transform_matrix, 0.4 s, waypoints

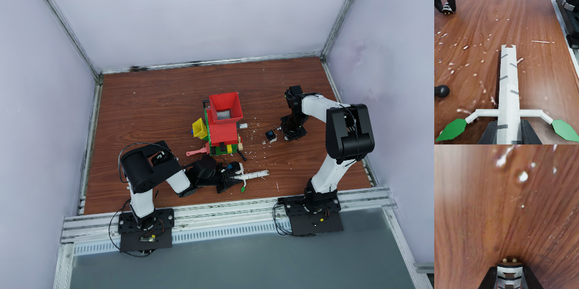R 285 -281 18, 1 1 -100, 96 27 1, 20. L 123 -47 16, 10 -88 -47, -99 -11 -1, 20. Camera -199 45 936, 46 -2 -89, -9 -100 -2
right matrix: -0.267 0.964 0.006 0.285 0.964 0.267 0.007 -0.281 0.005 0.007 -1.000 0.018; gripper: 0.020
left matrix: 0.044 -0.994 0.097 0.123 -0.468 -0.106 -0.877 -0.047 0.882 -0.007 -0.470 0.016; gripper: 0.020

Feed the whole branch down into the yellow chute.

right matrix: -0.267 0.964 0.005 0.285 0.964 0.267 0.007 -0.281 0.005 0.007 -1.000 0.018; gripper: 0.015
left matrix: 0.052 -0.994 0.092 0.124 -0.476 -0.105 -0.873 -0.047 0.878 0.002 -0.479 0.010; gripper: 0.007
